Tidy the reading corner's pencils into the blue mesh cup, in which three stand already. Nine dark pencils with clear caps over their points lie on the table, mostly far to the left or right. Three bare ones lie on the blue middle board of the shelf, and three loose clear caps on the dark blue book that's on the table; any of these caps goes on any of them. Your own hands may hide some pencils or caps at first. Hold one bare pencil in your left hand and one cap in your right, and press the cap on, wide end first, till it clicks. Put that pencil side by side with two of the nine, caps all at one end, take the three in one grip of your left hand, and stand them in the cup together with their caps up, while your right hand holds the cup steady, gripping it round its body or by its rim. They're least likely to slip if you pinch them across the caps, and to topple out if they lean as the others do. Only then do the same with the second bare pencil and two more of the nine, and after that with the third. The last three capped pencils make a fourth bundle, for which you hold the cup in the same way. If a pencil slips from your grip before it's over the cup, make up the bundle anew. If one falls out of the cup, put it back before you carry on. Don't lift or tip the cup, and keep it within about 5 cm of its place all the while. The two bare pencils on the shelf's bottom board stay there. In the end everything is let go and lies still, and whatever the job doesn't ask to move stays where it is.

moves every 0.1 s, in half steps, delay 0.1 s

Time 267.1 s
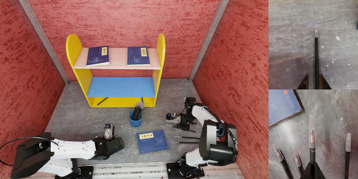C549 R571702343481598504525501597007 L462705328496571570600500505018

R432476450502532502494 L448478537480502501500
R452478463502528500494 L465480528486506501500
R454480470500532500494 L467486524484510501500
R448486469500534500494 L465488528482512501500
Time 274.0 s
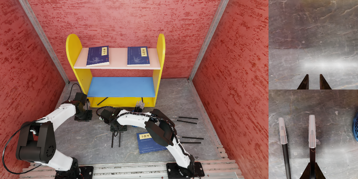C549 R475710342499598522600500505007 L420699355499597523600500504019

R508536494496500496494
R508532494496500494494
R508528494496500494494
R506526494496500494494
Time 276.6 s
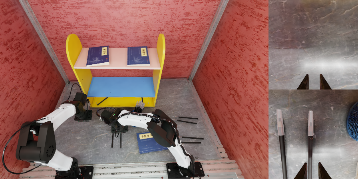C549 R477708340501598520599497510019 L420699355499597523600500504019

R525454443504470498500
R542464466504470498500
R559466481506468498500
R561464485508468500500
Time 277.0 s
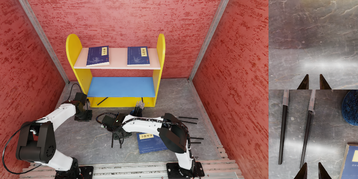C549 R484701328498598521596496527019 L420699355499597523600500504019

R558458505510464505500
R557462521510462507500
R567472527510462505500
R569476530508460504500
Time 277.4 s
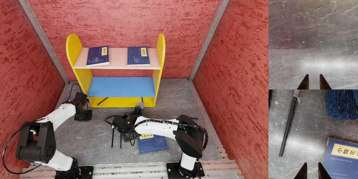C549 R497698327497598522591494541019 L420699355499597523600500504019

R565478529508458504500
R564478531508458506500
R539480522506464506500
R537482522504464508500
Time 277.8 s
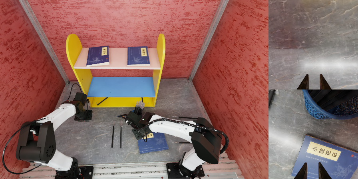C549 R511697331495597524585491553019 L420699355499597523600500504019

R541484524504462508500
R561486525504462506500
R541482520504468506500
R535482518502466508500
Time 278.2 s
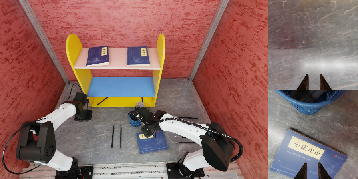C549 R522696335493597524578490562019 L420699355499597523600500504019

R543484520500464508500
R563488523498464506500
R543486516500470506500
R539486512498466506500
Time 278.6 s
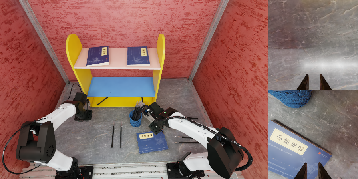C549 R533695340491597523572491568019 L420699355499597523600500504019

R546490508496464506500
R565490515496464506500
R546490508498468506500
R542492508498464506500
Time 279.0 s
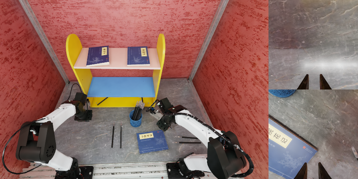C549 R544695344489597521566492574019 L420699355499597523600500504019

R543494512496462508500
R561496521496464508500
R541496516496468506500
R533492524500464508500
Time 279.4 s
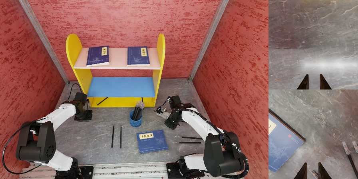C549 R554696345488598517560494580019 L420699355499597523600500504019

R536488534502460508500
R546490538501464510500
R552496543500462508500
R550498543500458508500
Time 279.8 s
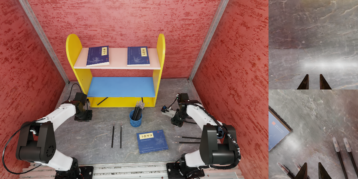C549 R564698350486598513551496586019 L420699355499597523600500504019

R544498538500460508500
R546500540499460510500
R548502543499458510500
R544502540499462510500
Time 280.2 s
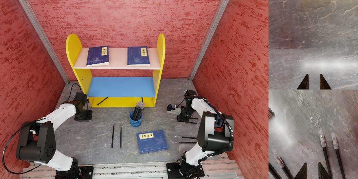C549 R576700357485598508537498593019 L420699355499597523600500504019

R540504536500464508500
R533502530499466510500
R531500528499470510500
R525500523497474510500
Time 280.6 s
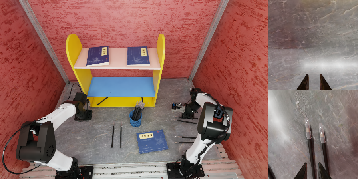C549 R585703364484599505524499597019 L420699355499597523600500504019

R513496513497480510500
R506494508497482510500
R504494506497486510500
R506494506497488510500
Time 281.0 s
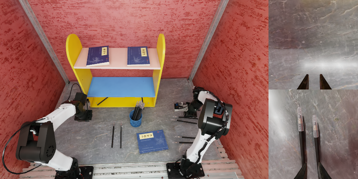C549 R589704367483599503517499599019 L420699355499597523600500504019

R506496506497488510500
R504496506498488508500
R504494506498490508500
R504494506498490508500
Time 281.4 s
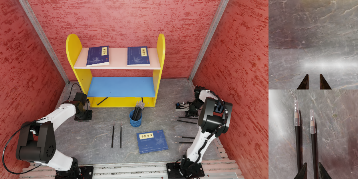C549 R592705368483599503513500599019 L420699355499597523600500504019

R502492502498492508500
R498492498498494508500
R492492496496494508500
R492492496496496508500
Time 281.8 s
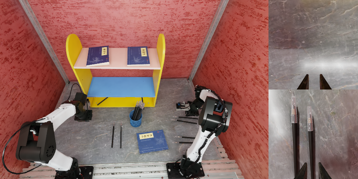C549 R593706369483599503511499599019 L420699355499597523600500504019

R492492496496496508500
R492492496498496508500
R492492496498498508500
R492496496498498508500
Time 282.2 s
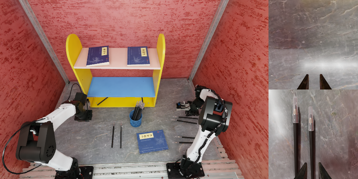C549 R593705369482598501509501600019 L420699355499597523600500504019

R494496500
R494500500
hold
hold
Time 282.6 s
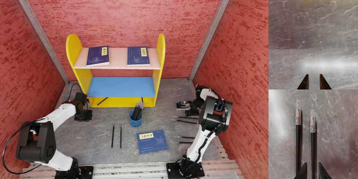C549 R592704369479598500509502600019 L420699355499597523600500504019

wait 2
R504518500
R506532500
R506540500
R504542500
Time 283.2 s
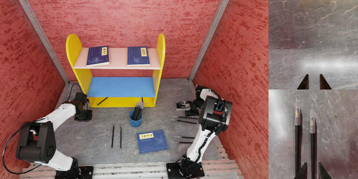C549 R592706369479598500509502600019 L420699355499597523600500504019

R504538502502498498500
R506532504
R504526502
R504526502
